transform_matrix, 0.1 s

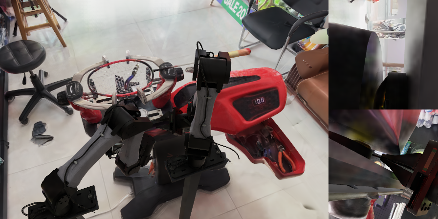R 213 -170 913, 49 74 -45, -86 36 -36, 28. L 289 -33 841, 98 15 -10, 10 1 99, 3. Camera -367 23 1752, 59 -22 -77, -35 -94 0
right matrix: 0.103 -0.863 0.495 0.213 -0.568 0.357 0.741 -0.170 -0.816 -0.358 -0.454 0.913; gripper: 0.028
left matrix: -0.146 0.103 0.984 0.289 0.989 0.012 0.145 -0.033 0.003 0.995 -0.104 0.841; gripper: 0.003

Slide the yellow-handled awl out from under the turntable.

right matrix: 0.104 -0.863 0.495 0.213 -0.568 0.357 0.741 -0.170 -0.816 -0.358 -0.453 0.913; gripper: 0.027
left matrix: -0.122 0.116 0.986 0.286 0.992 -0.004 0.124 -0.037 0.019 0.993 -0.115 0.840; gripper: 0.000
